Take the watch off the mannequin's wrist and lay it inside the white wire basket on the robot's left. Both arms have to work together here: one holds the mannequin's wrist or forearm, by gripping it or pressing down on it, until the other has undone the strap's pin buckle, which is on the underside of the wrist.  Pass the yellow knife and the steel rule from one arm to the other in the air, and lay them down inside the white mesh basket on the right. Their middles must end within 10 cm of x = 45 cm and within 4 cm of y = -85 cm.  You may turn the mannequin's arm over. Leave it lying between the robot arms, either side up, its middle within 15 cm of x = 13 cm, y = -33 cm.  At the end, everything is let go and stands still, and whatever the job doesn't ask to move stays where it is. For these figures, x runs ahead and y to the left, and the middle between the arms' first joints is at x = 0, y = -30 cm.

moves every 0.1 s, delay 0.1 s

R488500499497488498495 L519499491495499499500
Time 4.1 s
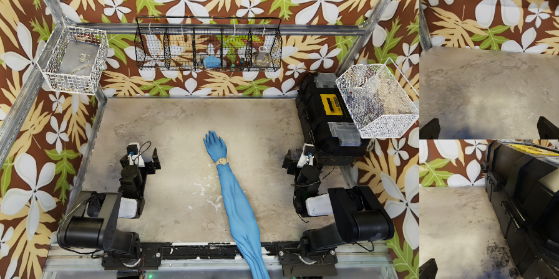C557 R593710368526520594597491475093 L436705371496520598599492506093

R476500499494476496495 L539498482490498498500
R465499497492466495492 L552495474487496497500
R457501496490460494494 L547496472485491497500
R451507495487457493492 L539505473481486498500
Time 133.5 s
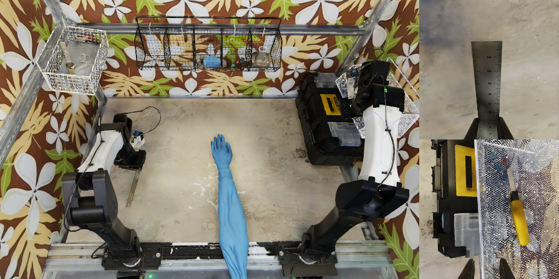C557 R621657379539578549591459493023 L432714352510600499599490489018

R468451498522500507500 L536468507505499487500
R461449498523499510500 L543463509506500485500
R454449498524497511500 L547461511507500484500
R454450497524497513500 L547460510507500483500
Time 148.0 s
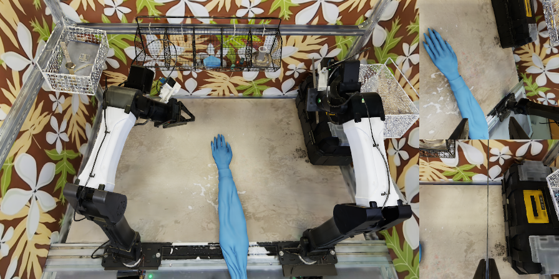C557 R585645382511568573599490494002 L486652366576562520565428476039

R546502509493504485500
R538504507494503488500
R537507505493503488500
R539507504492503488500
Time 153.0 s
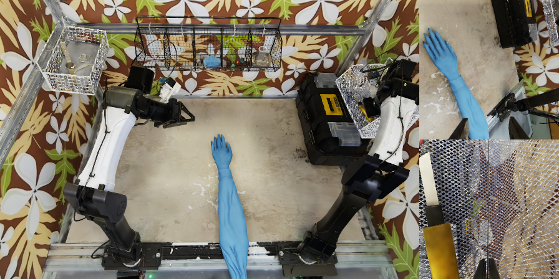C557 R651665385548579538586450495002 L486652366576562520565428476039

R504515500496499500500
R503511500497499500500
R502507501
R501504501499500500514
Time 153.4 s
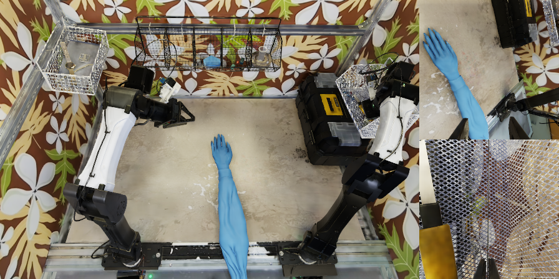C557 R651668385548580536587450497002 L486652366576562520565428476039

R501505501499500500514
R500505501499500501510
R497507500
R497507500
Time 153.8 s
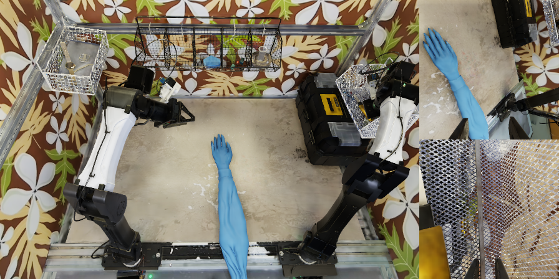C557 R653667385550579536585448496015 L486652366576562520565428476039

R497507500
R497507500
R498507500
R498507500
R498506500
R498506500
R498506499
R498506499
R498506499
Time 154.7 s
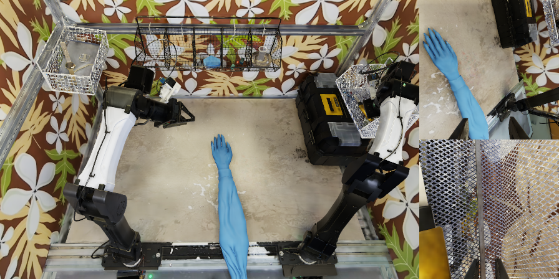C557 R652667385549579536586448496015 L486652366576562520565428476039

R498506499
R498506499
R498506499
R498506499
R498506499
R494493500504499501500
R489481500508499501500
R478467498513499501500
R468453497518500501500
R456439493521500499500
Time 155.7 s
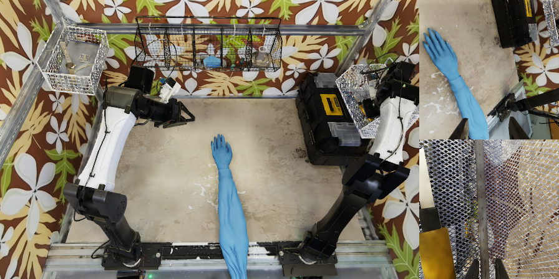C557 R650667385547580538587451495015 L486652366576562520565428476039

R464439495520501497500
R462428494524502494500
R466430491523504493508
R465433489522504493508
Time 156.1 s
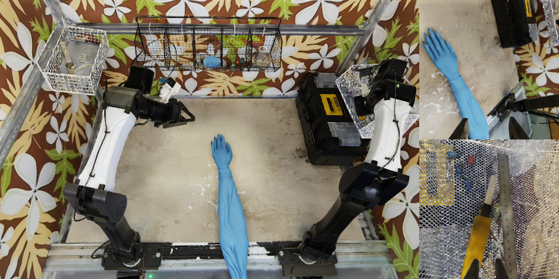C557 R637661385541578546590456494016 L486652366576562520565428476039

R466434490522504493500
R479442489519505493500
R485450487516506493517
R488455486514507493517
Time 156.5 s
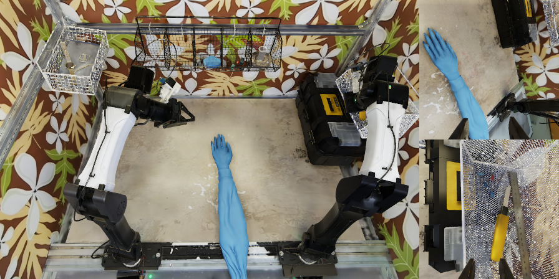C557 R625653384540574554590458491026 L486652366576562520565428476039

R487458486513506493509
R488457486513505493500
R492456486513505493500
R495456486514505493500
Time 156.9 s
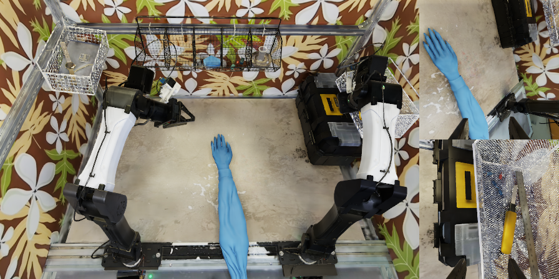C557 R620652382541574553590457491038 L486652366576562520565428476039

R496456487514505493500
R496455487514505493500
R496456488514505493500
R496456488514505493500
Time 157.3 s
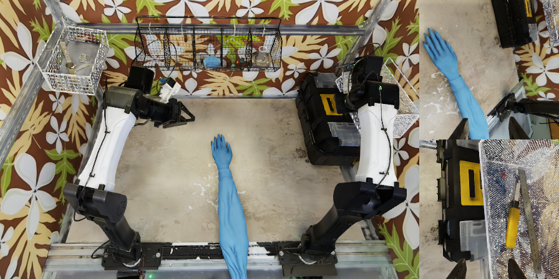C557 R617652381541575552590457491038 L486652366576562520565428476039

R499455489515505493500
R502455490515505493500
R505455490516504493500
R505455491516504493500
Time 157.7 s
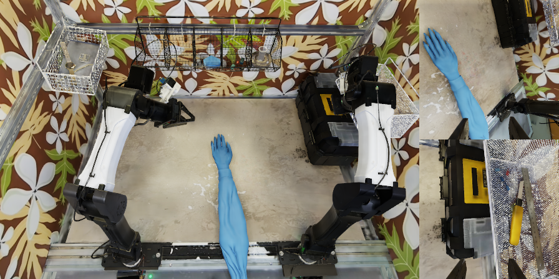C557 R615652380542575551590457491038 L486652366576562520565428476039

R505456492516504493500
R505456493516504493500
R504461494514503494500
R503471497511502496500
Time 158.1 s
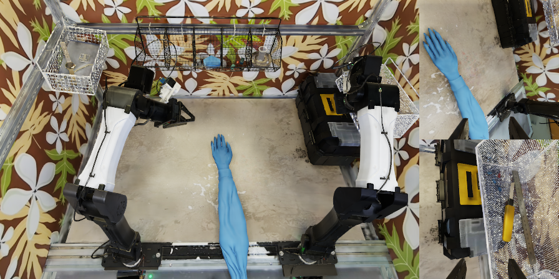C557 R615647379545570555588455486038 L486652366576562520565428476039

R502483501506502498500
R501494504503501499500
R500499504
R500504503
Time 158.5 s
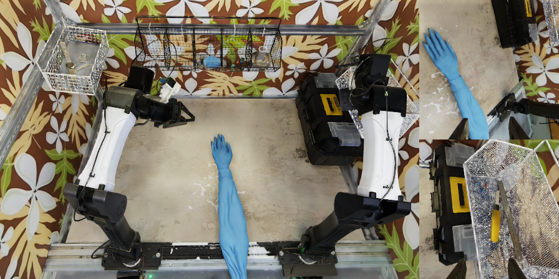C557 R616640378548564560586453480038 L486652366576562520565428476039

R500505502
R500506502
R500505502
R500505502
R500505501
R500503500
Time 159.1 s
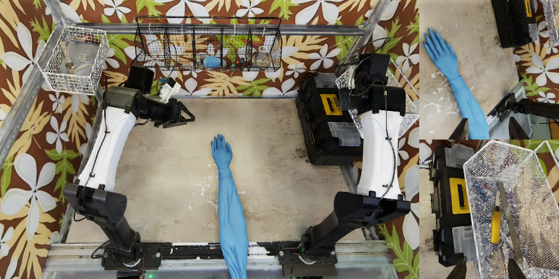C557 R616641378548564560586453480038 L486652366576562520565428476039

hold
hold
L487491505508495506500
L473482510517490513500
L461472515525486518500
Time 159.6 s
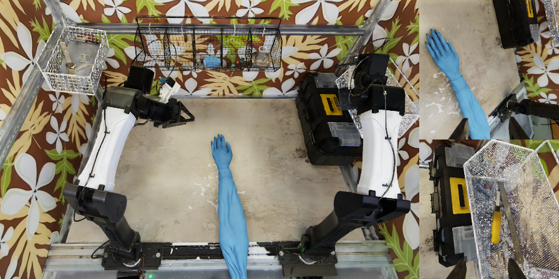C557 R616641379548564560586453481038 L484652367574564522567430476039

L455465518531484521500
L453464520533484523500
L452466523533483524500
L448469527531482525500
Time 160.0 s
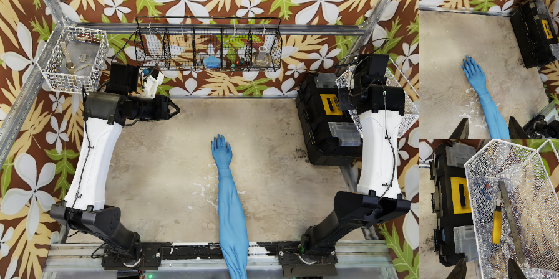C557 R616641379548565560586453481038 L472642369556566550583451471039

L444471530530481525500
L440472532528479524500
L437470532527479522500
L437468531524479519495
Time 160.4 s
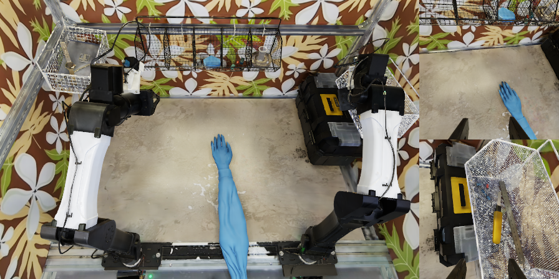C557 R616641379548565560586453481038 L456633375531558575595478478039

L437467530523480517495
L437468530520480513490
L435470530517480511490
L433470530515480508490
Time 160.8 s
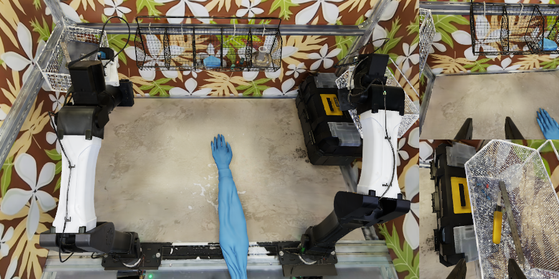C557 R616641379548565560586453481038 L436626383505545589600495496029

L433472532513481506490
L433473535512481505490
L434475534511481504490
L437478537511483504492
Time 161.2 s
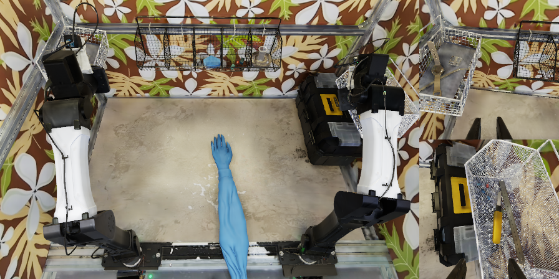C557 R616641379548565559586453481038 L416619389486535593599499515016

L440481540511484503495
L448488544511487503500
L455493547510489503500
L461498548510491503500
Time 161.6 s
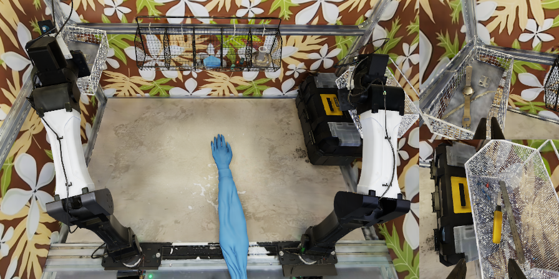C557 R616641379548565559586453481038 L396614401469526591595500532006

L464498550510493504500
L465499550510493504500
L466499550510494504500
L472503543509495504500
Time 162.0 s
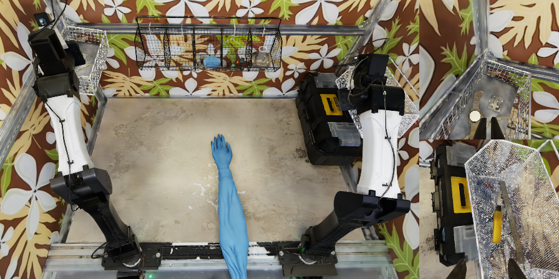C557 R616641379548565559586453481038 L387615413463520591593500538006

L477506537508495503500
L481509532507496503500
L483507531507496503500
L487505523506497503500
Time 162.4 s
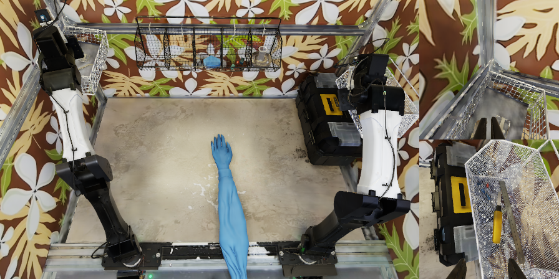C557 R616641379548565559586453481038 L380617424459513590591500541006

L490504516504498502500
L494504509502498501500
L495502508
L494504508
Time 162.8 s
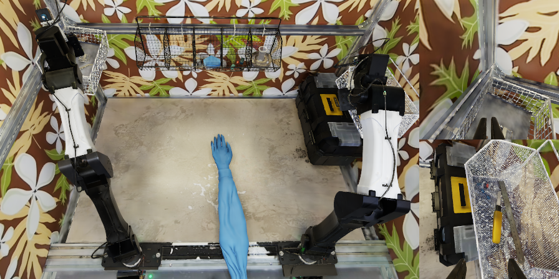C557 R616641378548565560586453481038 L378618428458509590591500542006

L495506509
L495510509
L496509506
L498503503
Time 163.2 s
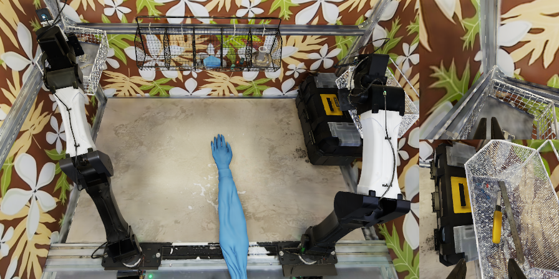C557 R616641378548565560586453481038 L377619430457508590590500544006

L500497499
L501495498
L501497499
L501498499
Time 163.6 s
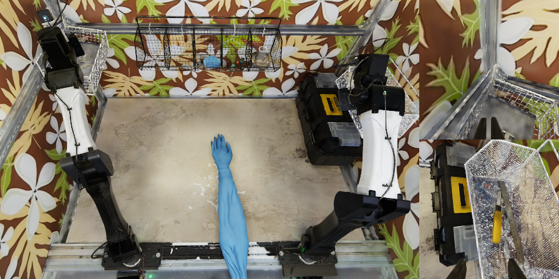C557 R616641378548565560586453481038 L377619431456508590590500544006

L501498499
L501498499
L501498499
hold
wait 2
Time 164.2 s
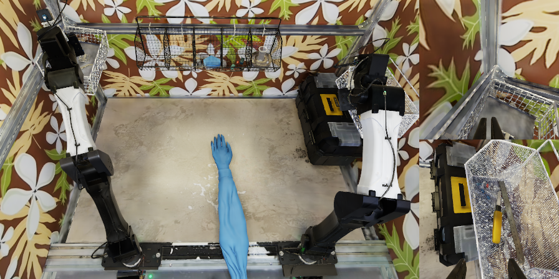C557 R616641378548565560586453481038 L377619430456508590590500544006

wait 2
L500503500
L500503500
L499509498497501499500
L499515497494501497500
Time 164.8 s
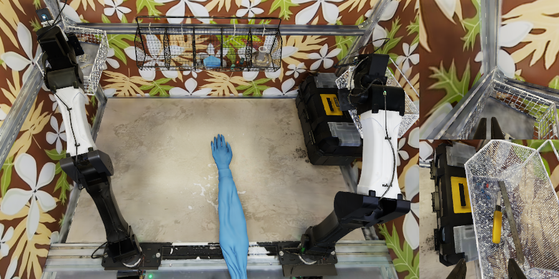C557 R616641378548565560586453481038 L377619430456507590590500544006

L499517493492500496500
L500510487492500496500
L501509483492500496500
L503507479491500495500
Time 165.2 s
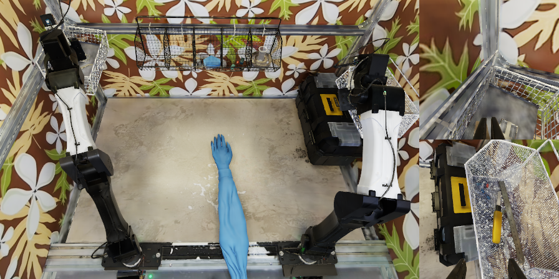C557 R616641378548565560586453481038 L376626431456517588590501544006

L505504476491500495500
L507500475492500494500
L507498475493500494500
L507496475493500495500
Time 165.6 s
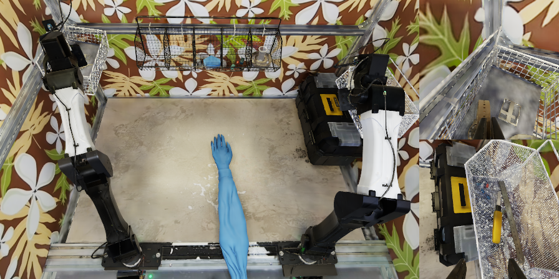C557 R616641378548565560586453481038 L376632427457529585589502545006

L508494475494499495500
L509493475494499495500
L508496476495498495500
L509498478495498496500
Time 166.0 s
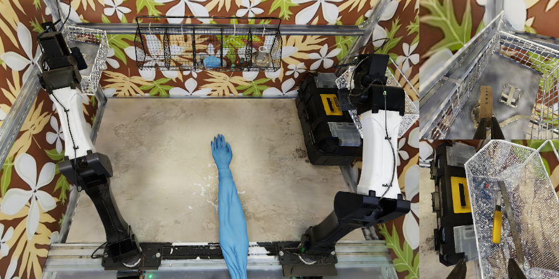C557 R616641378548565560586453481038 L378633422457537583589501546006

L507500484496499497500
L506497488498499498500
L507491485
L509487480
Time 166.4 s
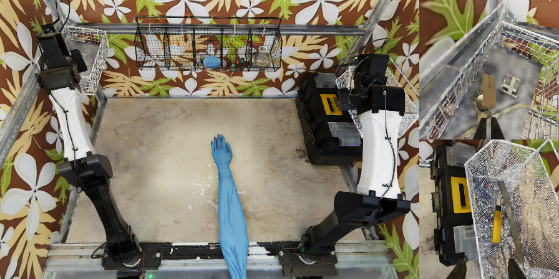C557 R616641378548565560586453481038 L379635419458541581589501546006

L511484475499500499500
L512481475
L513480476
L514481475501501499500
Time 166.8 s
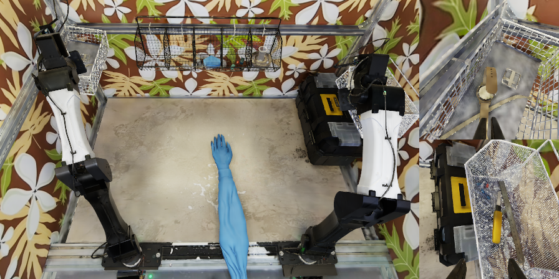C557 R616641378548565560586453481038 L380633414458543580589501546006

L518476470502503500511
L522472465502504500511
L526467462503506500518
L527463461504507501512
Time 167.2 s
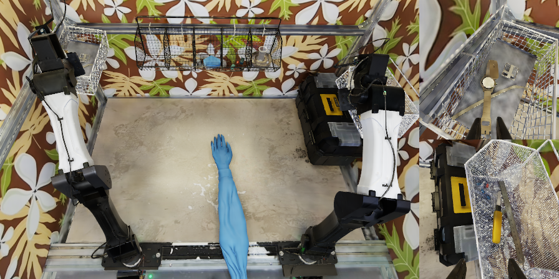C557 R616641378548565560586453481038 L383627406458542580589501546018

L529467461504508501518
L529472463503509501512
L523483475501507501506
L516492487500506500500
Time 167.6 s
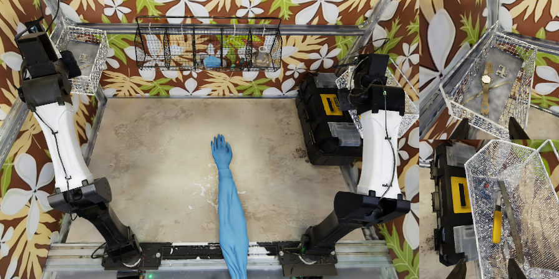C557 R616641378548565560586453481039 L389616395461537584591499542039

L511501496498504500500
L509504499498504499500
L508503499498503500500
L508502500499503500500
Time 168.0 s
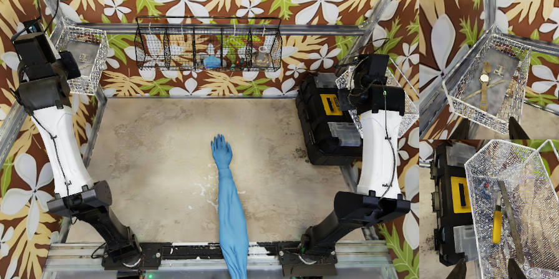C557 R616641378548565560586453481039 L391614393462537585591499541039

L506501500
L504500499
L502499498
L501499498
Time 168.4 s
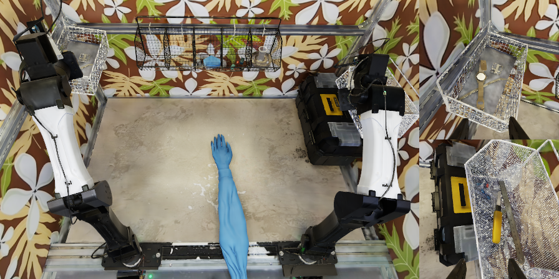C557 R616641378548565560586453481039 L393615393464538585592500539039

L501498498
L501497498
L501496497
L500496498
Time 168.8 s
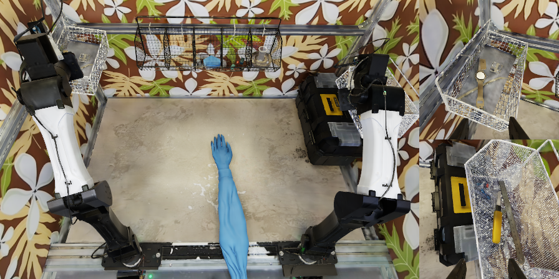C557 R616641378548565560586453481039 L393616393465538585592500538039

L500498499
hold
hold
hold
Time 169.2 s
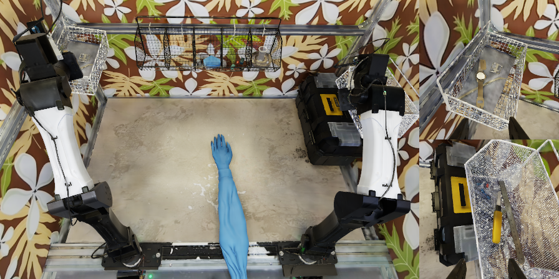C557 R616641378548565560586453481039 L393615393465538586592500538039

hold
hold
hold
hold
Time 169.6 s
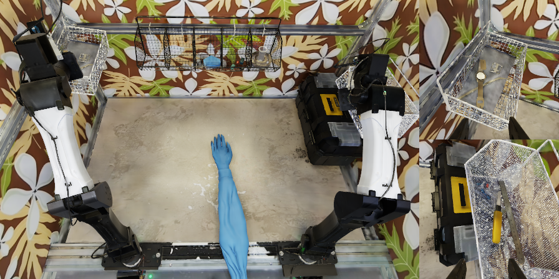C557 R616641378548565560586453481039 L393615393465538586592500538039

hold
hold
hold
hold
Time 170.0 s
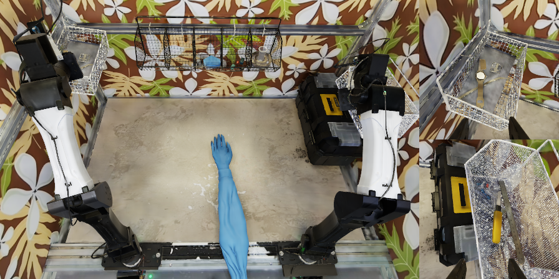C557 R616641378548565560586453481039 L393615393465538585592500538039

hold
hold
hold
hold
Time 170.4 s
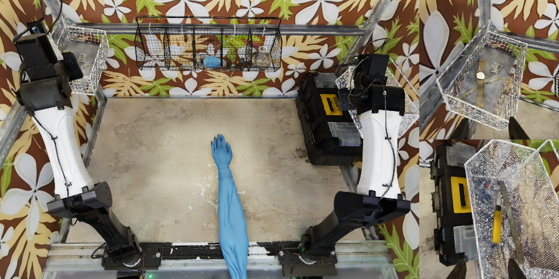C557 R616641378548565560586453481039 L393615393465538585592500538039

done
